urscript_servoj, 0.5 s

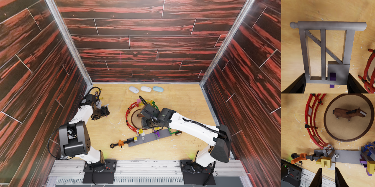R joints 59 93 80 -51 2 49, 209 23 186, 26 36 -90, 20 -93 -31, 24. L joints 12 90 58 -42 16 -7, 326 328 92, 31 -21 -93, 23 -93 29, 65. Camera -114 51 911, 62 0 -78, 0 -100 0
servoj([1.0226, 1.6154, 1.4015, -0.8952, 0.0328, 0.8489]) # right
rq_move(190) # right
servoj([0.2071, 1.5664, 1.0198, -0.7324, 0.2767, -0.1200]) # left
rq_move(82) # left

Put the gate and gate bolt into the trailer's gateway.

servoj([0.8337, 2.0023, 1.9509, -0.9312, -0.4221, 0.8272]) # right
rq_move(193) # right
servoj([-0.0552, 1.2738, 0.9113, -0.7479, 0.6593, -0.6046]) # left
rq_move(116) # left
